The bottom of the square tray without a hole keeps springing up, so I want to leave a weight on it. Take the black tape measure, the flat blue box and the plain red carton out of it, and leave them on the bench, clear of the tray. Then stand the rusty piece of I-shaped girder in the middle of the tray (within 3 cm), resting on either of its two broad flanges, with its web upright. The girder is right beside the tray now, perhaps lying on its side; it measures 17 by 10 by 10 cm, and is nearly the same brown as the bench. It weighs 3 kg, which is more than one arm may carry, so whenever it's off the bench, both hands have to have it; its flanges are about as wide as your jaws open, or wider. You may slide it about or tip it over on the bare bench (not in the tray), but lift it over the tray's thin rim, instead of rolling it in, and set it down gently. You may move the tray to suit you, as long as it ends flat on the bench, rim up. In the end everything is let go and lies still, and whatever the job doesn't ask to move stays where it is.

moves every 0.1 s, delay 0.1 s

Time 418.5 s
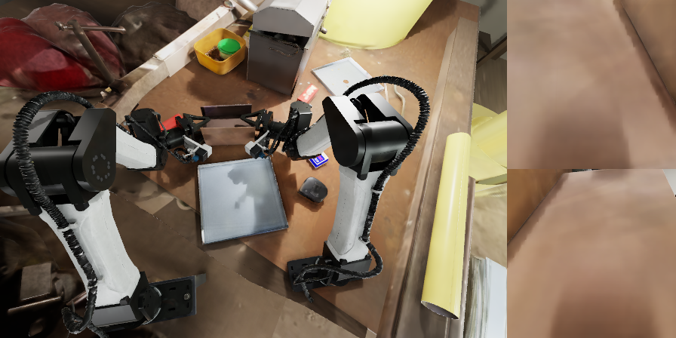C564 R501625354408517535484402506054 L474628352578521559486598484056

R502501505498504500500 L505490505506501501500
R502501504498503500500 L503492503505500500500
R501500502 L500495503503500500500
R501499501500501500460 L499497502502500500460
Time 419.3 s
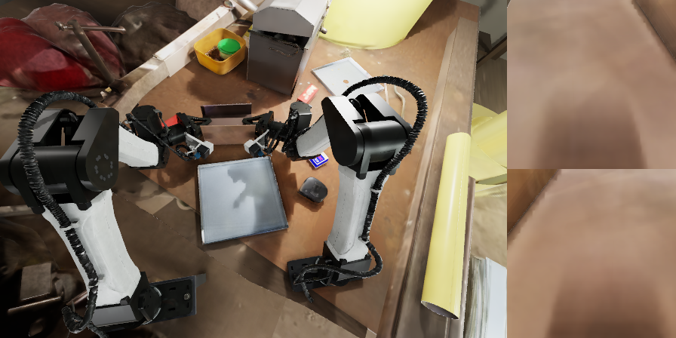C564 R502626355409518538484402508013 L475625354578518560486598488011

R500499498499499500488 L501500498500501501490
R500499498500499500488 L501500498500501501490
R500499498 L501500498
R500500498 L501500498
R500500498 L501500498
R500500498 L501500498
R500500498 L500500498
R500500498 L501500498
R500500498
R499500498 L501500498
R500500498
R500500498
R500500498
R499500498
hold
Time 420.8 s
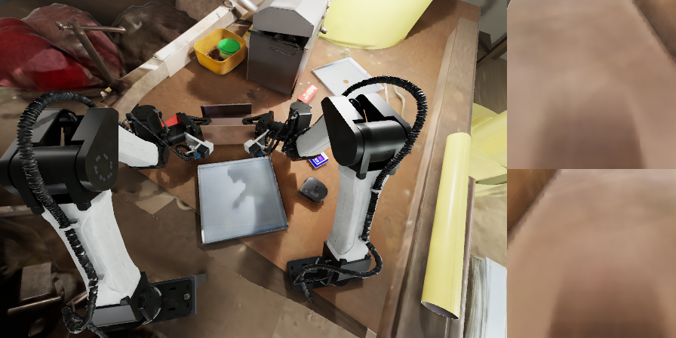C564 R502626355409518538484402509013 L475625354578518560486598488011

hold
hold
hold
hold
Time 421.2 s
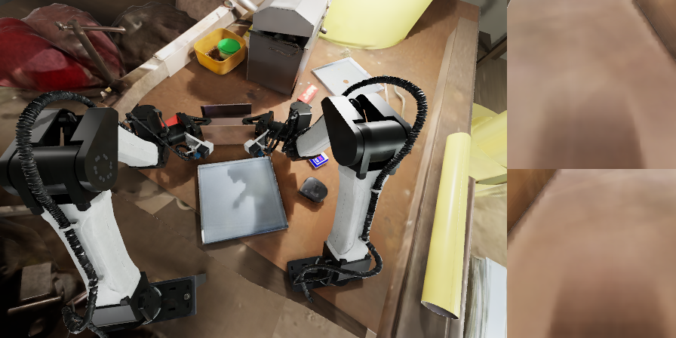C564 R502626355409518538484402509013 L475625354578519560486598488011

R500487501 L500486501
R499473504 L500474504
R499457506 L499457506
R498441508 L499441509503500499490
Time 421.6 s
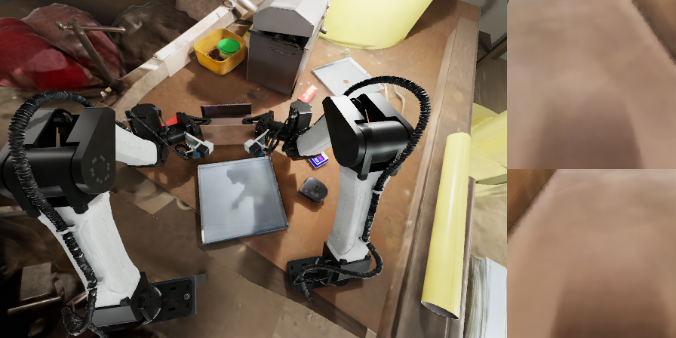C564 R502625354409520537484402515013 L475625353578523559485597482012

R498430510502500501490 L499430511504500498490
R498419514504501502490 L499419514506500498490
R498421518510501502490 L498420518512500498490
R497424522517501503490 L497422523519500499490
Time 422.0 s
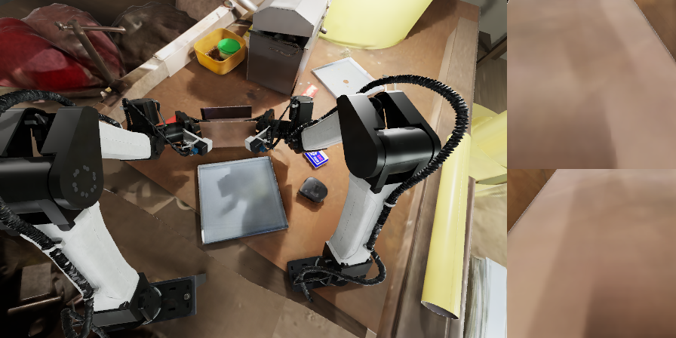C564 R502624350410531531481409536013 L476624349578533552488591460012

R497425526524501504490 L497423527525500500490
R496425528527501504490 L497423529528500500490
R496425528528501504490 L497423529529500501490
R496425528528501504490 L497423528529500501490
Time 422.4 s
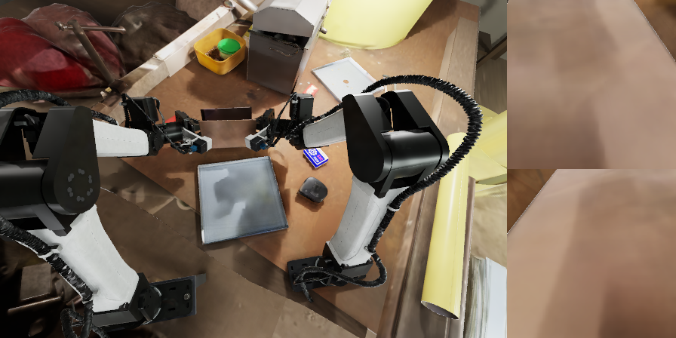C564 R502624350410532530481410540013 L476624348579535551488589457012

R497426527528501505490 L497424528530500501490
R497428527529501505490 L497425527530500501490
R497434524527501504490 L498432525529500501490
R498442519516501504490 L498440519518500498490
